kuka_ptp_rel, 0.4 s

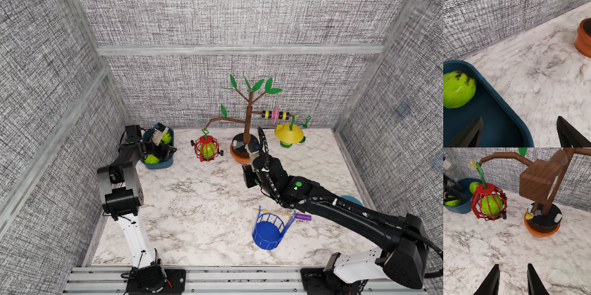R joints 50 81 67 -19 24 15, 322 -23 254, 81 33 -49, 38 -93 1, 31. L joints 15 120 89 -20 42 35, 529 325 122, 62 -53 -58, -61 -79 7, 80. Camera -123 70 887, 64 0 -77, 0 -100 -1

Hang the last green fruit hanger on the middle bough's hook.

R: PTP_REL {A1 -7.41, A2 -5.87, A3 -6.16, A4 2.12, A5 -5.10, A6 -3.58}
R: GRIP(31.3)
L: PTP_REL {A1 0.22, A2 -0.05, A3 -2.67, A4 5.78, A5 -6.28, A6 -6.16}
L: GRIP(85.1)
